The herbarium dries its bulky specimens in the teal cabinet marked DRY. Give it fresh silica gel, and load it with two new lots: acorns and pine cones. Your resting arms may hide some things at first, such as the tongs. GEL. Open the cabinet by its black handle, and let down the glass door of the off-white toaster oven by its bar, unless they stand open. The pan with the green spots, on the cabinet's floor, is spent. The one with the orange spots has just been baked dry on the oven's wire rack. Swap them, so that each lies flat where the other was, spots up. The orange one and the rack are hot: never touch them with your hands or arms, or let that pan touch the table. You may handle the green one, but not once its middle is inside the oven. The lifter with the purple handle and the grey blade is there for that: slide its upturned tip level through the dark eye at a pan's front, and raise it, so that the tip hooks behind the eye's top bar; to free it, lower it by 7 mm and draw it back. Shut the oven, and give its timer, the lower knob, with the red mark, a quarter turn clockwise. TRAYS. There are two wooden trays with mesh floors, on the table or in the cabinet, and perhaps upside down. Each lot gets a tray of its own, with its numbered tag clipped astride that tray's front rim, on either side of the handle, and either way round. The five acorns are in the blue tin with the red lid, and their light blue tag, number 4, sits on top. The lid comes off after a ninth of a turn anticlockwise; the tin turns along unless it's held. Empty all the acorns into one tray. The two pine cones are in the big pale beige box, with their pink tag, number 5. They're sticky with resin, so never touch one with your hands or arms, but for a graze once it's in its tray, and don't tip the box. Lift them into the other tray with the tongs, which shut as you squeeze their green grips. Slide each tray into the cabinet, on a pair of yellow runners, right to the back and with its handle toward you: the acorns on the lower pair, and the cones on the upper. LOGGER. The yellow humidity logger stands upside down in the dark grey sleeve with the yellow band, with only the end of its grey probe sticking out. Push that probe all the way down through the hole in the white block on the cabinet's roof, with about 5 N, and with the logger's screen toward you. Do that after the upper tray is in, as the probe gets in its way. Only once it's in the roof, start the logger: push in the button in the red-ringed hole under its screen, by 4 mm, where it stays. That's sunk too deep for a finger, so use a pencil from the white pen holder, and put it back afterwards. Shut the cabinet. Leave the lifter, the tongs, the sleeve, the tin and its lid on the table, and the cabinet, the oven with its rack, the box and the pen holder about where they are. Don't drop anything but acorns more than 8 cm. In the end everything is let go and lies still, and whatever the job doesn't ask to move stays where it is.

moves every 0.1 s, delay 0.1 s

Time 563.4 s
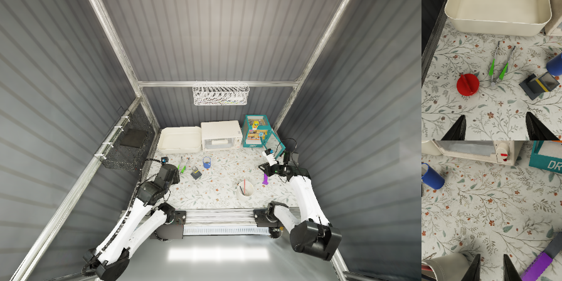C550 R582676346457572555588521542025 L439666331489571570599502514061

R533502529518508503500
R536501526518508502500
R538500524518508501500
R539499521519507499500
R540499517519507498500
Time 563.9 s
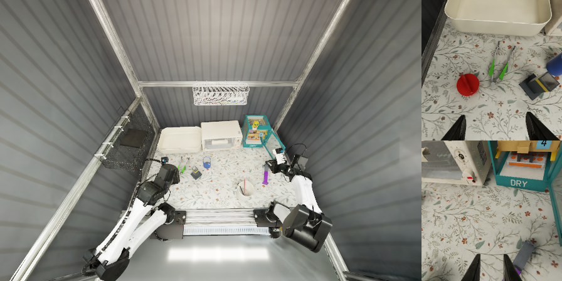C550 R599678356465558574594518530025 L439666331489571570599502514061

R542499514519507497500
R543498510519507496500
R542498507519507495500
R538497505518506494500
R528496504515504494500
